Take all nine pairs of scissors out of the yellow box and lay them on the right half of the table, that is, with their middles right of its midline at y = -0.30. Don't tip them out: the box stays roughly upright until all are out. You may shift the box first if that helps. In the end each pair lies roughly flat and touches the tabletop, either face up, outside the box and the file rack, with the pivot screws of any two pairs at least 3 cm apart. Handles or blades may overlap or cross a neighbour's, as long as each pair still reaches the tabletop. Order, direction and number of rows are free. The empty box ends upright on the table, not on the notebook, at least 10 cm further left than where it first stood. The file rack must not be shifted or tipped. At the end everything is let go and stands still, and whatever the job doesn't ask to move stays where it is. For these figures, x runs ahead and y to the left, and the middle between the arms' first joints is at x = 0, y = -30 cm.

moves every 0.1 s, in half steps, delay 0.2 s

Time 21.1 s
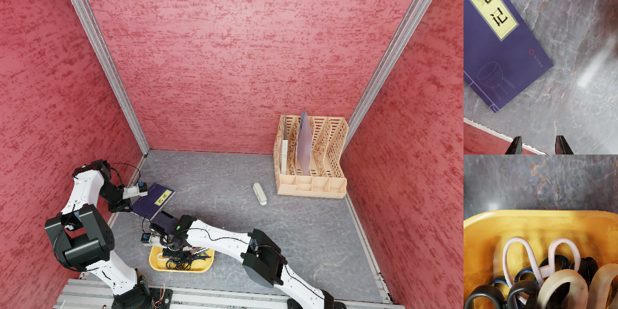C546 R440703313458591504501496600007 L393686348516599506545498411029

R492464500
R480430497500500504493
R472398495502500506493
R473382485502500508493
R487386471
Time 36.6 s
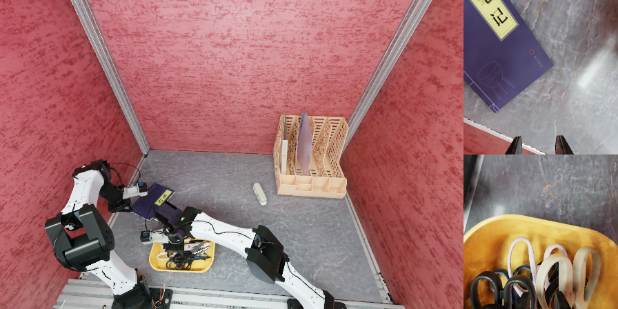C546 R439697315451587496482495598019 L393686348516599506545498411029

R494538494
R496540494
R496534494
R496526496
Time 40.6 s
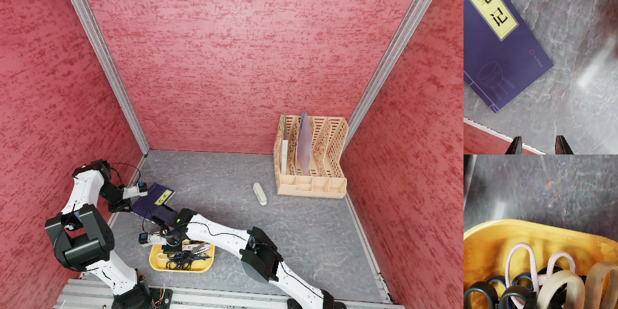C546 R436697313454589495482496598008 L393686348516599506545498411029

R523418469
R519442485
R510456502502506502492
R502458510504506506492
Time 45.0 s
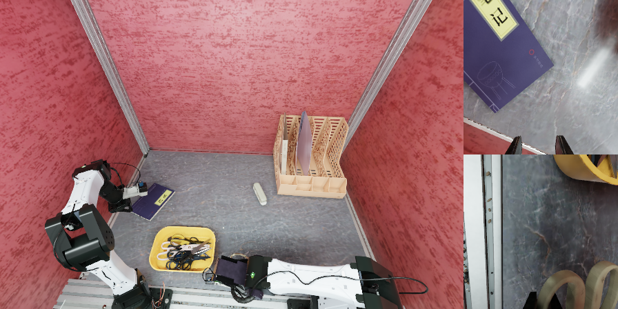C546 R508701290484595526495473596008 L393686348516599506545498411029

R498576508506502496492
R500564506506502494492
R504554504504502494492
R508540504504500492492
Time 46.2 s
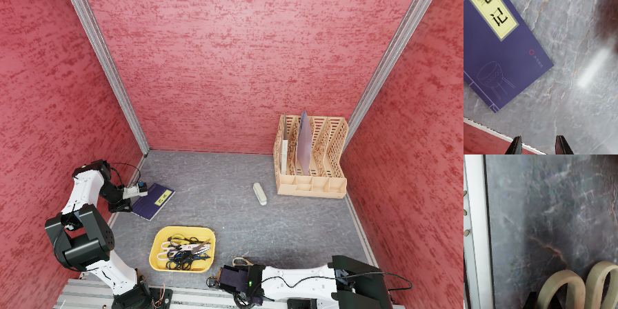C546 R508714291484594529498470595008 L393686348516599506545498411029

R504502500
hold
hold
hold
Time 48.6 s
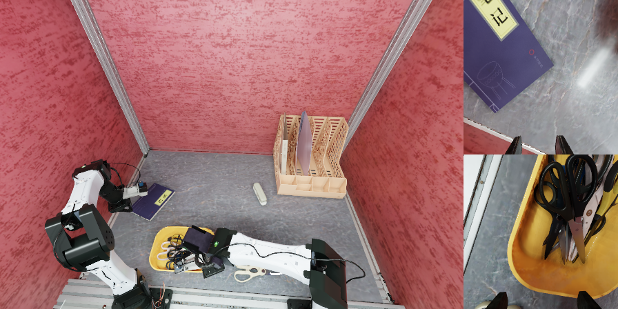C546 R472692304471595512458476588055 L393686348516599506545498411029

R426496507489456513500
R422498511486458511500
R421502514486458511500
R434502509486462509500
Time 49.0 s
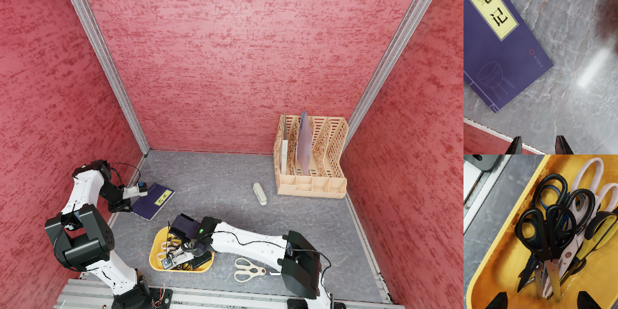C546 R462693308466594504446477581055 L393686348516599506545498411029

R456500502488468507500
R480496491490476504500
R489492486490484504500
R495492486492488504500
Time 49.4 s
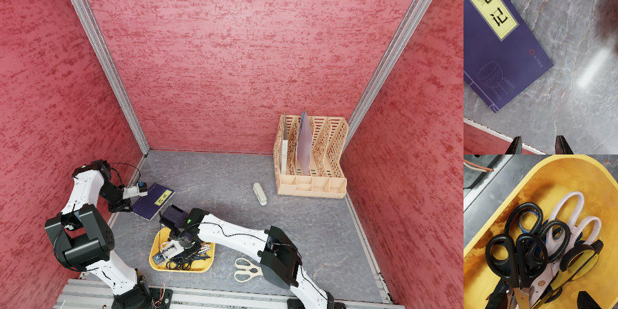C546 R453694311465593497436478573055 L393686348516599506545498411029

R494492490492490504500
R492492492492492506500
R490490492492494506500
R492494494494494504500
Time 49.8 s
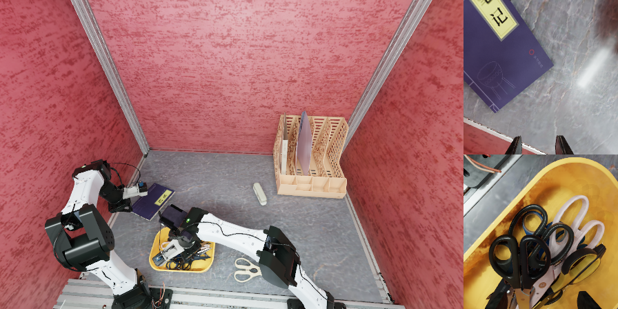C546 R453694310465593494434479572055 L393686348516599506545498411029

R494496496496496504500
hold
hold
hold
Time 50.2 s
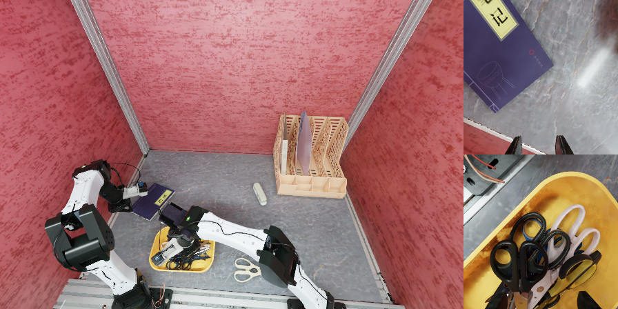C546 R452693310463592492433479571055 L393686348516599506545498411029

hold
R502504502
R502504502
hold
hold
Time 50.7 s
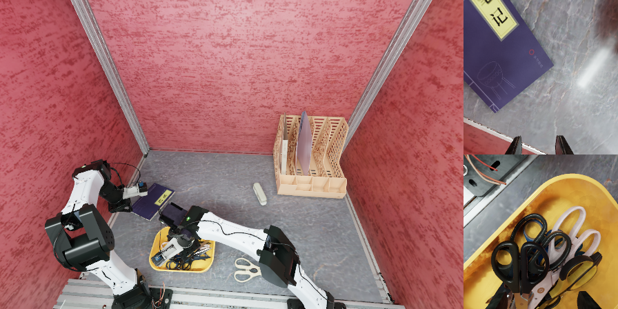C546 R452693309463592491432480571055 L393686348516599506545498411029

hold
hold
hold
hold
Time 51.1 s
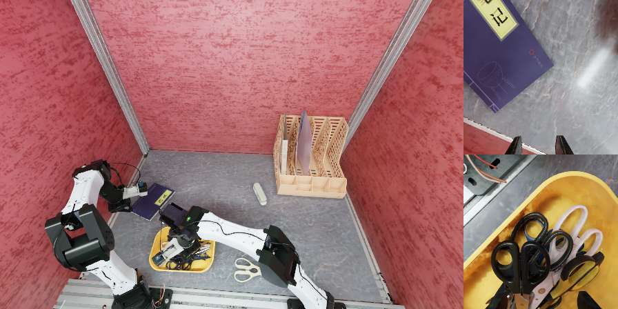C546 R452694310463592491433480571055 L393686348516599506545498411029

R496510500510508496464
R490524500520516493464
R488528501518516493480
R484526497514512495500
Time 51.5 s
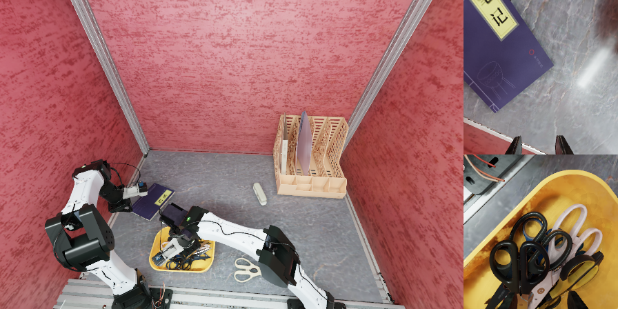C546 R453695311464593495434478572021 L393686348516599506545498411029

R482518499508508500500
R486520505506508500500
R492518502504506498500
R494514500502506498500
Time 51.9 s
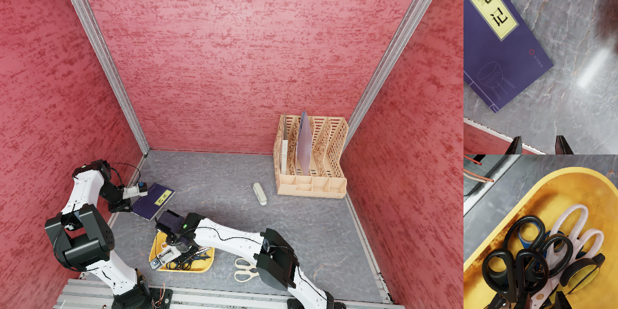C546 R451697310464593500436475572020 L393686348516599506545498411029

R496512498
R496512498
R496512498
R498510496
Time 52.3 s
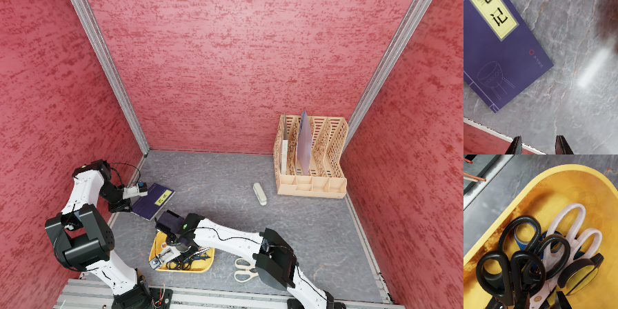C546 R450698310464593501437475573020 L393686348516599506545498411029

R498506498
hold
hold
hold
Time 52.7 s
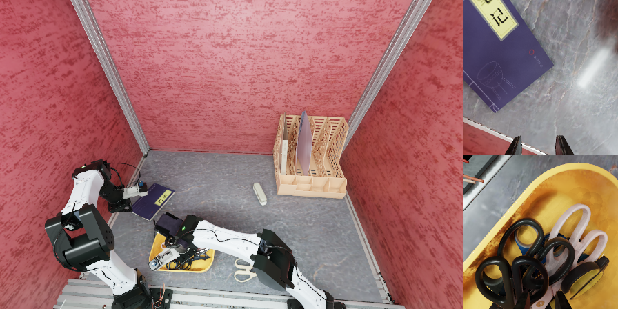C546 R450699309465594502437475574020 L393686348516599506545498411029

R500502500
R500506500
R498510500
R498516500
R496518500
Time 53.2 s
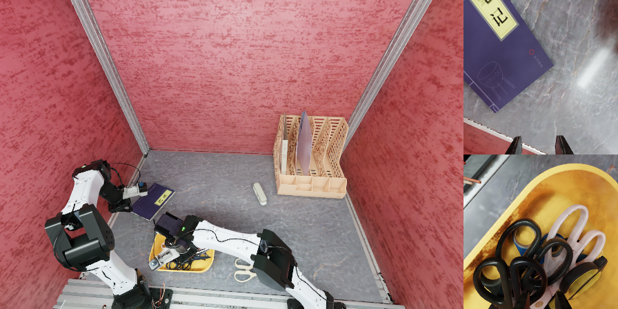C546 R449700310465593502438475574020 L393686348516599506545498411029

R496522498
R496522498
R496520498
R498518498
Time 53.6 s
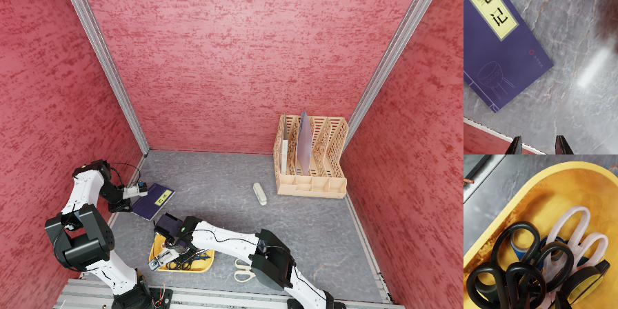C546 R449702310465594502438475574020 L393686348516599506545498411029

R498516498
R500512496
R500510498
R502506496
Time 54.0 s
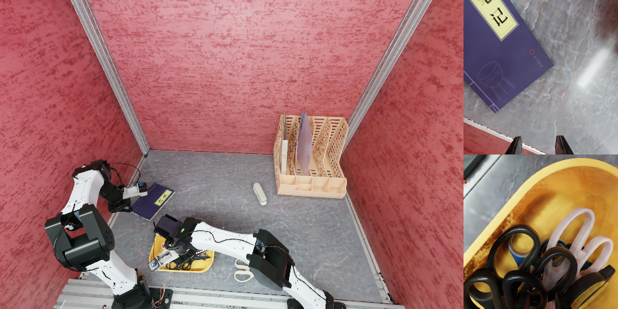C546 R448704310465593502438475574020 L393686348516599506545498411029

R502506496
R502506496
R502506498
R502506498
R502504498
hold
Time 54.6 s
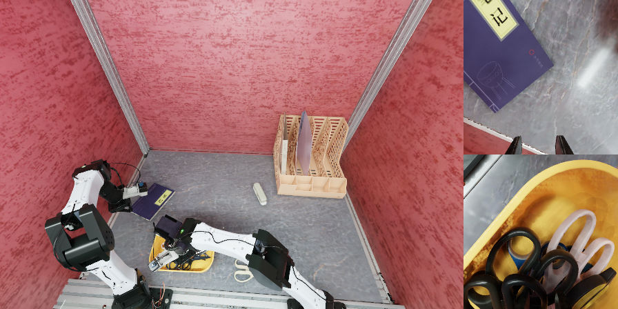C546 R448704310465594502438475574020 L393686348516599506545498411029

hold
hold
R502502500500498498480
R500502500500498498480
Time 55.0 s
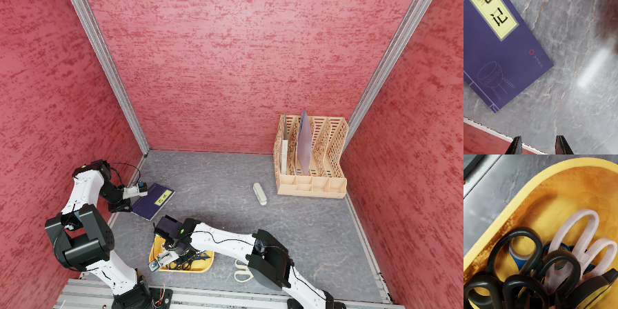C546 R448704310465594502438475574013 L393686348516599506545498411029

R500502500500498500494
R500500500500498500495
R500500500500498500495
R500502500
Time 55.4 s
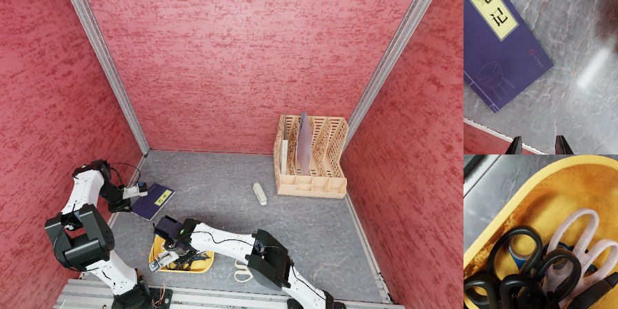C546 R448705310465594502437475574006 L393686348516599506545498411029

R496482500
R492460502
R488426503
R486396503
R496386498
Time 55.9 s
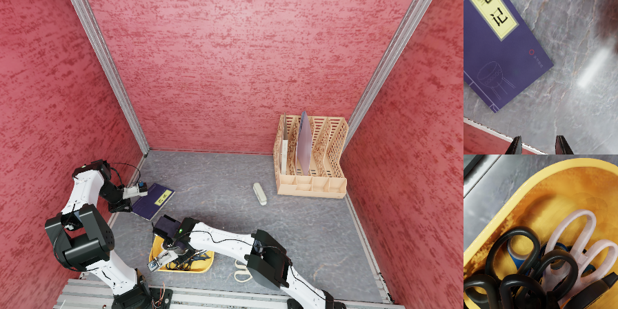C546 R446702310466594502437475574006 L393686348516599506545498411029

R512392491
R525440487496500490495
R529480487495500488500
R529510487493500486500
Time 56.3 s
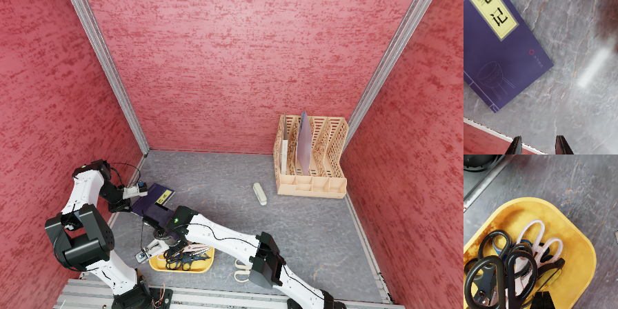C546 R442682312459591504439469573000 L393686348516599506545498411029

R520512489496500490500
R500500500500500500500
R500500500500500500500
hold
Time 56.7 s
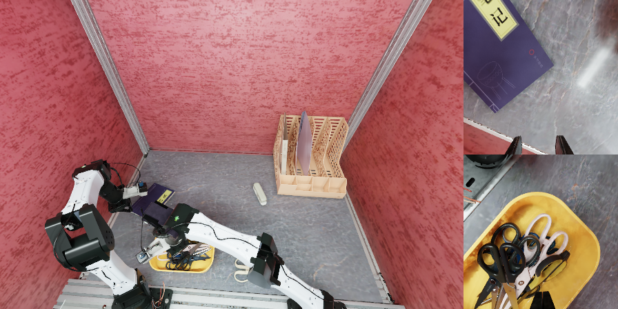C546 R445683311464593503438474574000 L393686348516599506545498411029

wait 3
R528510497503494512514
R556526494503488520514
R540522494505490526511
R468478511512492544500
R419472524514496547500
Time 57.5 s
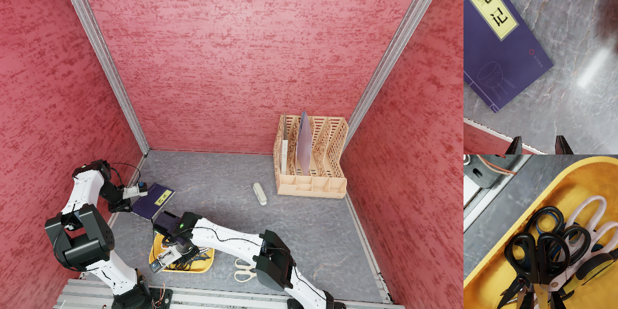C546 R460698305475597497433485573013 L393686348516599506545498411029

R431498515509498532500
R453504514505498520500
R464510512503498514500
R474512509500498510500
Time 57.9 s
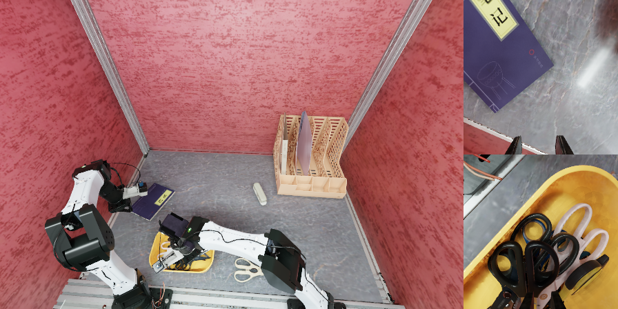C546 R451698309459591502436470571013 L393686348516599506545498411029

R478504509500498508500
R482496509500498508500
R486492507500500508500
R486488507500500508500
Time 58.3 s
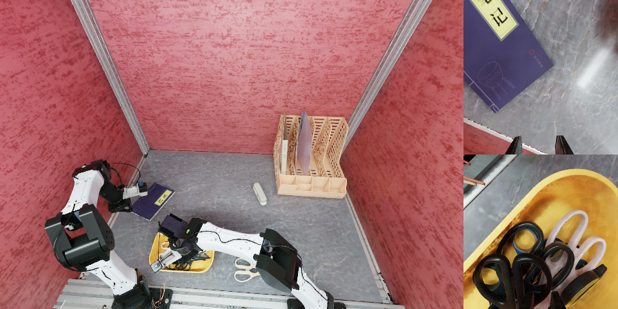C546 R449701309459591501436470571013 L393686348516599506545498411029

R486484509500500508500
R488486507500500508500
R488486507502500508500
R490488504502500506500
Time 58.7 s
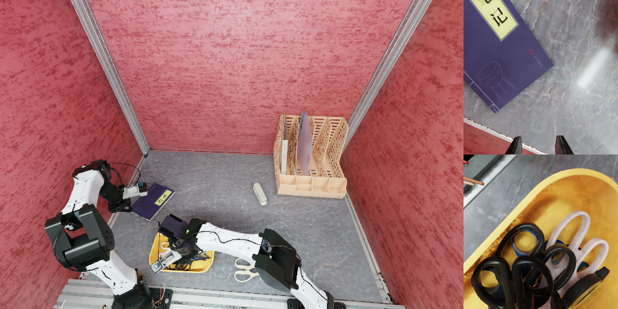C546 R449701309458591501436470571013 L393686348516599506545498411029

R494490502
R498492502
R498492500
R500492500
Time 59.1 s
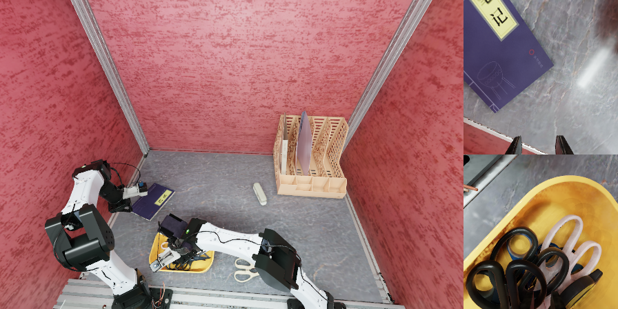C546 R447701309456590502436468570013 L393686348516599506545498411029

R500492500
R500494502
R500492502
R500494500
R500494500
R502496500
R502496500
R502496500
R502496500
R502496500
R500496500
R502496500
R502496500
R502496500
R500500496
R498504492
R498510494
R496516498
R494520498
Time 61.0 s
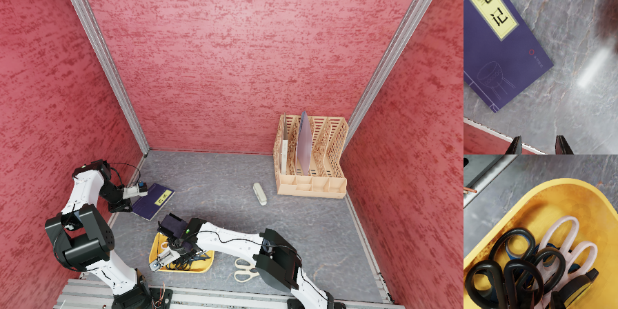C546 R447700310456590502437467570013 L393686348516599506545498411029

R492526498
R492530496
R492536496
R492540496
R494544494
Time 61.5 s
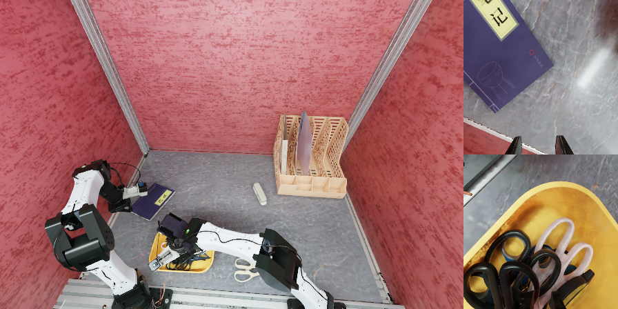C546 R446699310454589502437466570013 L393686348516599506545498411029

R496546494498500494500
R496546494498500492500
R498546494498500492500
R500546494498500492500
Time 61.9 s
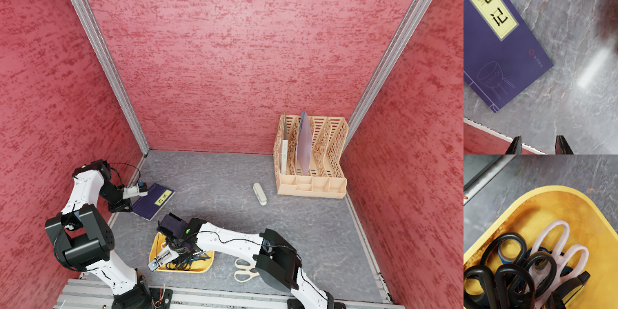C546 R445699310453588503438464570013 L393686348516599506545498411029

R500546494498500492500
R500546494498500492500
R500542494498500492500
R502530496498500494500
R502516500
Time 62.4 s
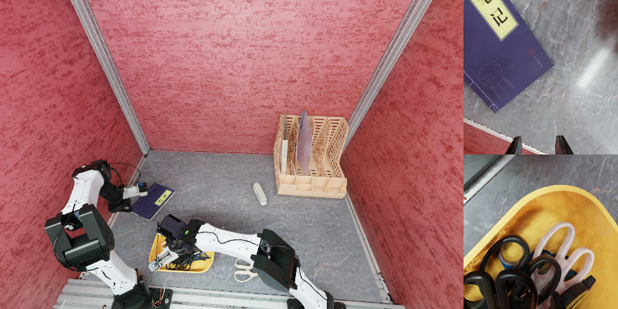C546 R445704309455589502436467570013 L393686348516599506545498411029

hold
hold
hold
R500502502500500500487
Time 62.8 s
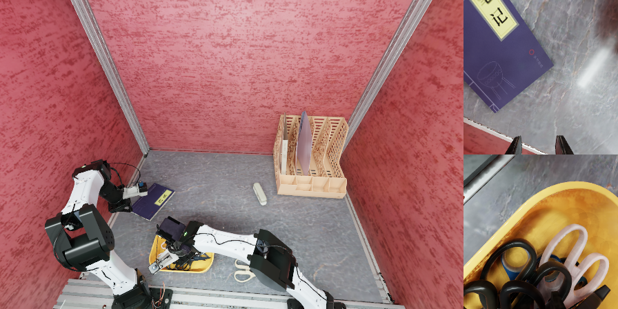C546 R445705309456590501436467570013 L393686348516599506545498411029

R500502502500500500487
R502502500498500500494
R500502500498500500494
R502502500500500500494
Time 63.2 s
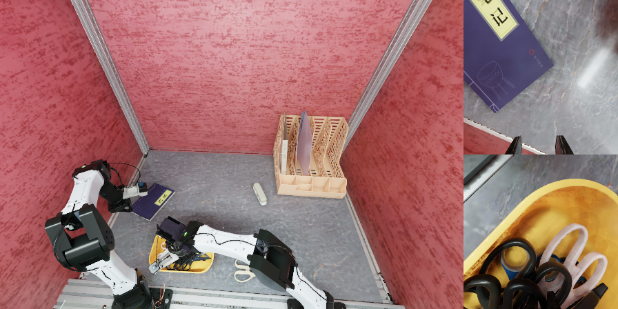C546 R445705309456590502436467570007 L393686348516599506545498411029

hold
R500498500
R500492500
R500486500
R498478500
R496466502
R494452502
R492430504
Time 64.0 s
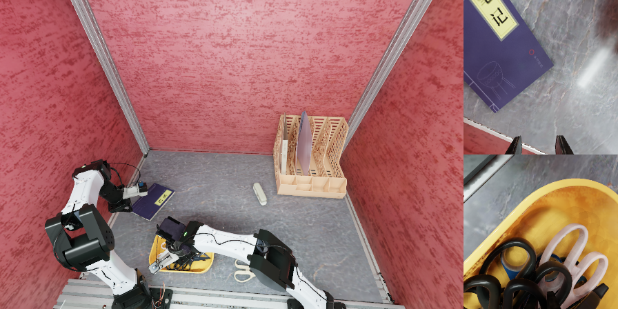C546 R445703309456590502436467570007 L393686348516599506545498411029

R492414506
R498404506
R508404504
R520442497496500490494
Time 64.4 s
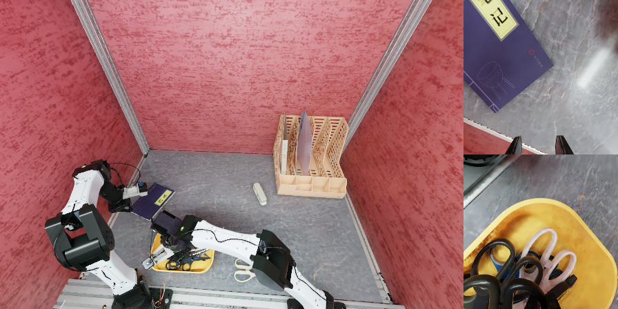C546 R441691311453588503437464569007 L393686348516599506545498411029

R524476493495500488494
R526506493493500488494
R520512495496500490494
R512504497
